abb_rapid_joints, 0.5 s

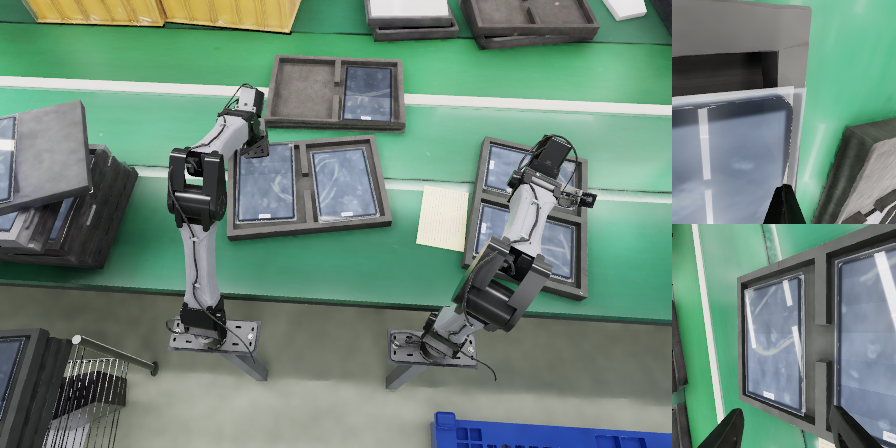R joints -29 86 69 -29 15 77, 346 -494 186, 46 -54 -71, -76 18 -63, 59. L joints -5 127 102 -37 -3 -104, 539 221 57, 46 1 -89, 87 16 46, 0. Camera -195 -30 963, 47 2 -88, 6 -100 1
T_ROB_R: MoveAbsJ [-28.7,85.9,69.0,-29.3,14.9,77.0], vmax, fine, tool0;
T_ROB_R: g_MoveTo 59.4;
T_ROB_L: MoveAbsJ [-5.3,127.2,102.4,-37.4,-2.7,-104.5], vmax, fine, tool0;
T_ROB_L: g_MoveTo 0.0;

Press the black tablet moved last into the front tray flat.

T_ROB_R: MoveAbsJ [-28.7,85.9,69.0,-29.4,14.9,77.0], vmax, fine, tool0;
T_ROB_R: g_MoveTo 60.0;
T_ROB_L: MoveAbsJ [-5.1,128.9,102.5,-42.5,-2.3,-104.7], vmax, fine, tool0;
